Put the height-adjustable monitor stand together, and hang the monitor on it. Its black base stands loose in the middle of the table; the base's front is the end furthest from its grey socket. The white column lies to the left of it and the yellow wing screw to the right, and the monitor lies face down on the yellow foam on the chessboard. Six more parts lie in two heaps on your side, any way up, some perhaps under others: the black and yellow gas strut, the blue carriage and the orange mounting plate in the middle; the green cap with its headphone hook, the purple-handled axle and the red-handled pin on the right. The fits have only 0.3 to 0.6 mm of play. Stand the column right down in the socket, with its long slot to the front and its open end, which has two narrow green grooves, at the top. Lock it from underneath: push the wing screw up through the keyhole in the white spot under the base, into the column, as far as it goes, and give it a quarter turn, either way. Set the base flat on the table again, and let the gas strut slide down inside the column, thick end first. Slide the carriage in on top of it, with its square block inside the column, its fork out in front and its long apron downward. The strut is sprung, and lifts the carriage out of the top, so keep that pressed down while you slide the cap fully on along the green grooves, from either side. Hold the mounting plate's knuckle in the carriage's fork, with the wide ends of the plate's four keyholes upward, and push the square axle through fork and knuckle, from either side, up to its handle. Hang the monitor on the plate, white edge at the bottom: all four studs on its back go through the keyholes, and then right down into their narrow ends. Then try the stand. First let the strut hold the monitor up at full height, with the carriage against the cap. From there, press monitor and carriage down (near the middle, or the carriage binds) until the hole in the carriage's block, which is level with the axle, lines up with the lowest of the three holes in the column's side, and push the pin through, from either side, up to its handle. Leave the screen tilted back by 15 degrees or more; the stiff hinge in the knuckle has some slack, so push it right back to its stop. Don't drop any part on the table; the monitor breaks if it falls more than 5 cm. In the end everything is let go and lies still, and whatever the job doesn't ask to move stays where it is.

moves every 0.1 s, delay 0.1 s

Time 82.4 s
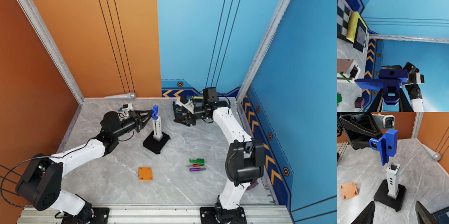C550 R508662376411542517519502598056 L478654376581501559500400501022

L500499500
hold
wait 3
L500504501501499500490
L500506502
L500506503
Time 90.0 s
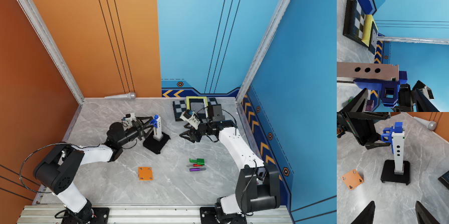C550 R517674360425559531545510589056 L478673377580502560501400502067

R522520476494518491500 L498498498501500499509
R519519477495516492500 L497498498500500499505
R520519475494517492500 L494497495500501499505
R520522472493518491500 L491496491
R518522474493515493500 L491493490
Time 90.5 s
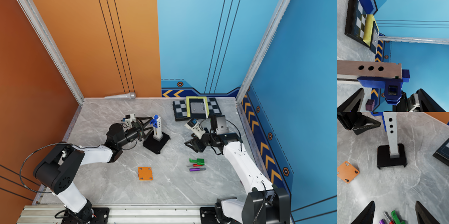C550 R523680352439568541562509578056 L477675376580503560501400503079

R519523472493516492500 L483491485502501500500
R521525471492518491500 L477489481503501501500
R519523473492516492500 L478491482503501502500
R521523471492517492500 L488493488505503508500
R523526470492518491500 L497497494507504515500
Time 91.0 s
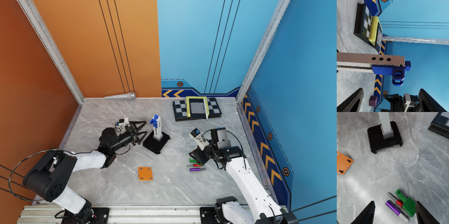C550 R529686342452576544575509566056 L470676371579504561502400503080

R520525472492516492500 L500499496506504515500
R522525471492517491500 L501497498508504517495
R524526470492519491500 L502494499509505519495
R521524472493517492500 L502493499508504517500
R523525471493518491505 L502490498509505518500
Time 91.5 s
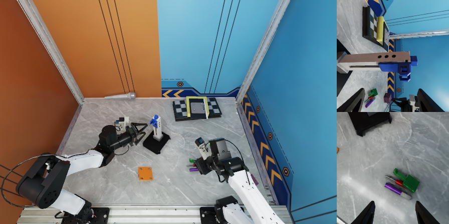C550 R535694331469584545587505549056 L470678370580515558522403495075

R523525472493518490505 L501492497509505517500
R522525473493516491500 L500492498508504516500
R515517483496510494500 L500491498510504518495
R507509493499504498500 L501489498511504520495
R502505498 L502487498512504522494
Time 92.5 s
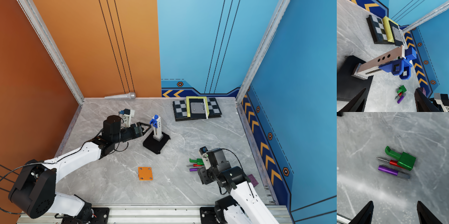C550 R540699322482588543593501536061 L471675370575537555559424471067

R501504499 L497487498513503525495
L496487499513503526500
R500500502 L495486499513503526500
R500499502 L495487499513503526500
L496488499512503525494
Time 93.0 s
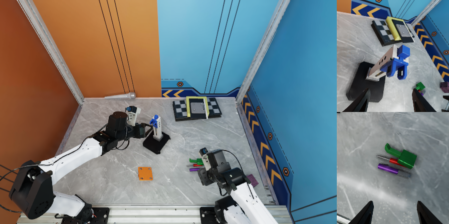C550 R541701322482589543593501536061 L472672370565550558576452456061

L497489499512503523494
L496491499508501517500
L497493500508501517500
L498493501508501518500
L501491501510502520495
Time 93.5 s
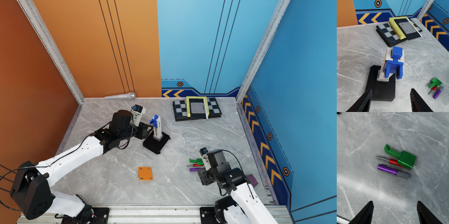C550 R541701322483588544593501536061 L473670370556556561582476447055

L501490500510503521495
L498492500507501516500
L495494501504500511500
L494496501502498507500
L495496501501499504500
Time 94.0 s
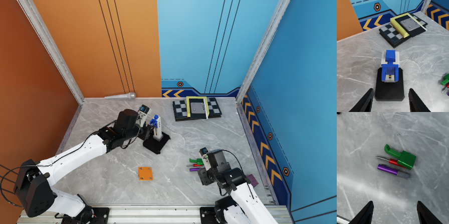C550 R541701322483588544593501536061 L475668370548559565582496443051

L497495500501499503500
L498493500
L498494500
L499495500
hold
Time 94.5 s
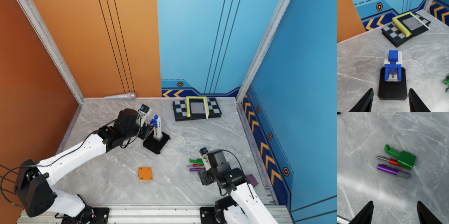C550 R541701322483588544593501536061 L474667370546560566582499443051

hold
hold
hold
L501498500
L501498500
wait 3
R498502512501508500508
R495505524503515501508
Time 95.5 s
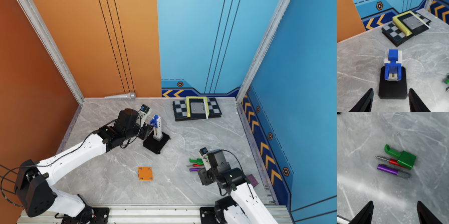C550 R541701322483588544593501536061 L474667370545561565582499443051

R494507535504522502512
R495506540506526503508
R497502532506521503505
R497500530507519502508
R496499527506517502508
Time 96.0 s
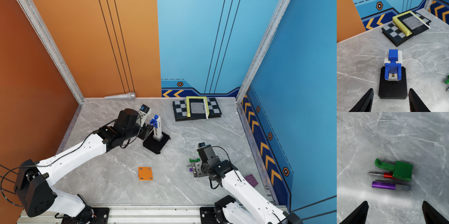C550 R538705331492589545599501517076 L474667370545561565582499443051

R496501526505515501505
R497497521504511502500
R497495520505510502508
R497494518505508501508
R497497517503508500500
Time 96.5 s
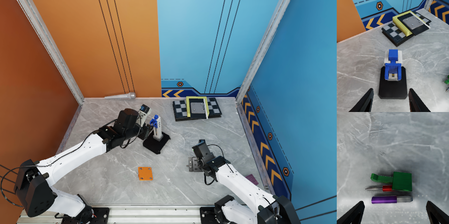C550 R537708337498588547600502501089 L474667370545561565582499443051

R497498516503507500500
R497498516503507500500
R498498516503507500500
R498497513503506500500
R499496511503504500500
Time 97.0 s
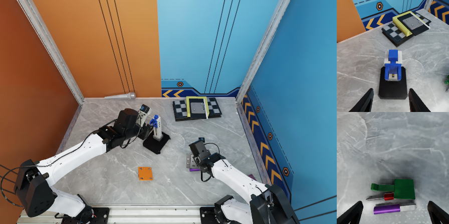C550 R536709341502588547600501494091 L474667370545560565582499443051

R499495508503503500500
R500496507
R500496506
R500496506
R500497505
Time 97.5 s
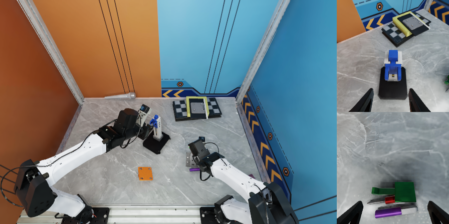C550 R535709342503587549600502490091 L474667370546560566582499443051

R500498503
hold
hold
hold
hold
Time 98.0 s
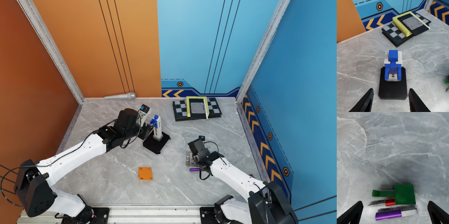C550 R536708343504587550599502490091 L474667370546560566582499443051

R497505504502500501500
R495511508504500503500
R497517506503500502500
R500522501
R502520497
R502518496
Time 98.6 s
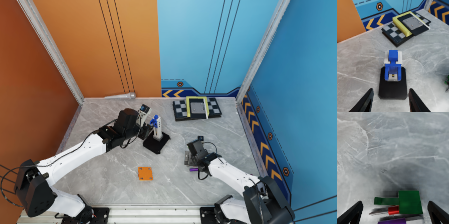C550 R534711346502585553599504490091 L474667370546560566582499443051

R503515496499500500500
R503515496
R504516495
R504517493497500499500
R505517493497500499500
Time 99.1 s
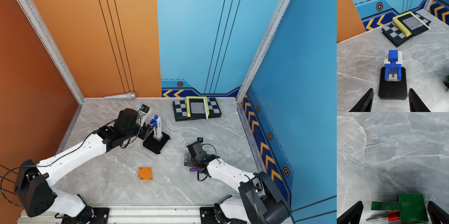C550 R534715346502585553599504490091 L474667370546560566582499443051

R505514493
R504511493
R504509493
R504508493
R504508493
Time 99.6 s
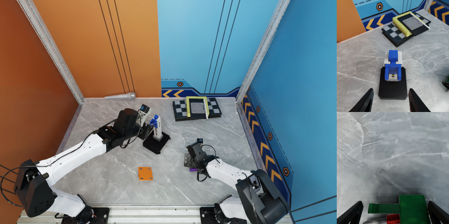C550 R534717346502585553599504490091 L474667370546560566582499443051

R504509493
R504507494
R502505496
R500502498
hold
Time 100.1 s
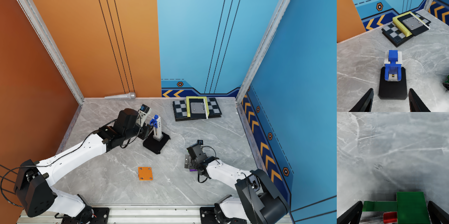C550 R535719344503586551599503490091 L474667370546560566582499443050

hold
R500500499500500500476
R500500500500500500476
R500500500500500500487
R500500500500500500487
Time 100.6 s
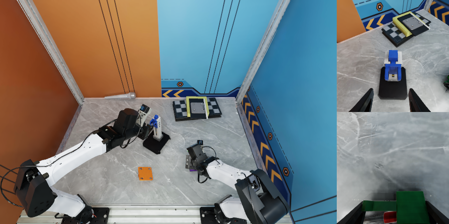C550 R535719344502586551599503490081 L474667370546560566582499443050

R500500500500500500487
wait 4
R500488498499498499490
R499477496498496499490
R496474502502489501490
R493475511507484503490
R492484513509478504490
R490491512509474504490
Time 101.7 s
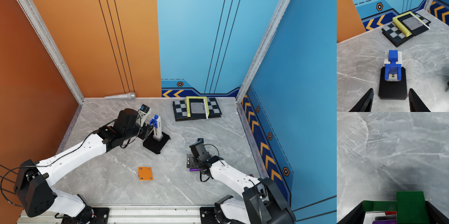C550 R535714344497585552600505498081 L474667370546560566582499443050

R488494511510471505490
R485492512512470506490
R483490514513469507490
R482488514514468507490
R483488515515468507490
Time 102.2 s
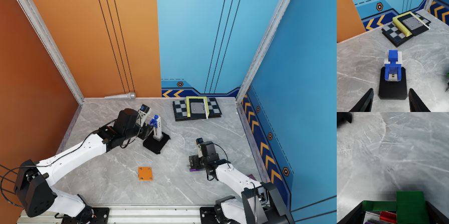C550 R535715346478581554596509526081 L474667370546560566582499443050

R483490513514467506490
R483492510514467506490
R483491510514467506490
R483489510514467507490
R484488511515468507490
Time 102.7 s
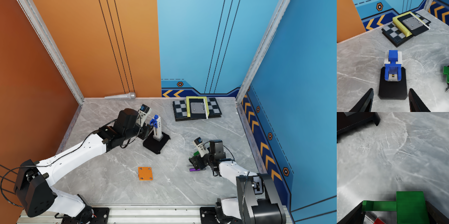C550 R535716349458574552584511554081 L474667370546560566582499443050

R484484514516468508490
R484483514516468508490
R485484513516468508490
R485487509514468508490
R487490506513470508490
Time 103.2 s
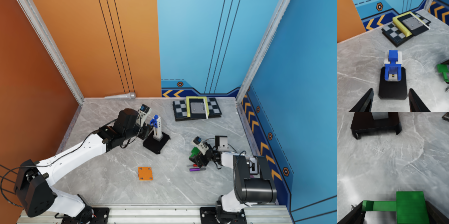C550 R533716353436565541559507581081 L474667370546560566582499443050

R488492505512471508490
R489497502509479507490
R491501499505487506490
R492503496502493505490
R494502498501496505490
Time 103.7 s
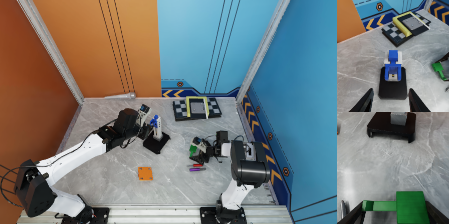C550 R532718356425559530537499593081 L474667370546560566582499443050

R494502499500497505490
R494503498500498505490
R494504497499498505490
R495504496499498505490
R494502496498498505490
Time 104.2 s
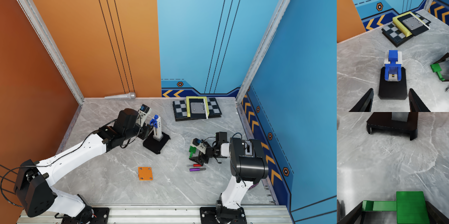C550 R532721356425559530536499593081 L474667370546560566582499443050

R495500495498498504490
R495500495498498504490
R496500495498498503490
R496500495498498503490
R496500494498498503490
R496500495497499503490
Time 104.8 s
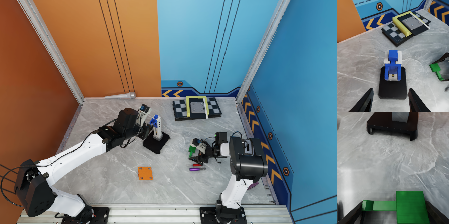C550 R532721357424557530535498593081 L474667370546560566582499443050

R497500495498499503490
R497500496
R498500497
hold
hold
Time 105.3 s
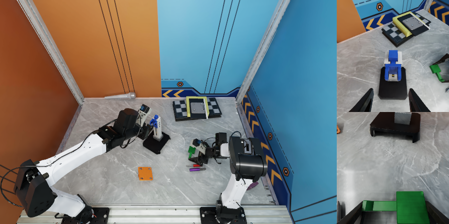C550 R531721356422556529535500594081 L474667370546560566582499443050

hold
R499501497498499500514
R499502493497499500512
R507492490496499500509
R517483489497500499500
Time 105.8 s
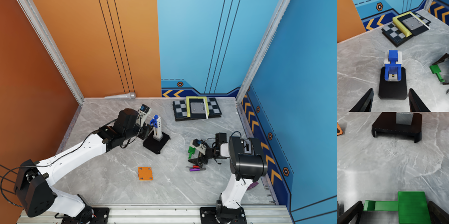C550 R530721355421555527534503594091 L474667370546560566582499443050

R522475498499507498500
R522467509502512497500
R512468512503518497493
R506475509501523497493
R503483505499527497491
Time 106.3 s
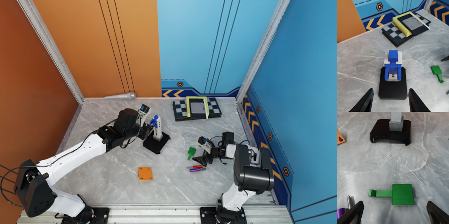C550 R536713353424555535544504590087 L474667370546560566582499443050

R503484510499529497495
R504484514500531496492
R506484516501533496494
R508485516501535496492
R510486517502536497495
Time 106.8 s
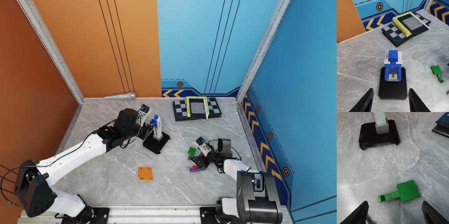C550 R533709350438560551568507573074 L474667370546560566582499443050

R511486517503537497492
R512486517504537497494
R512485517505538497492
R514484517506538497494
R514484516506539498492
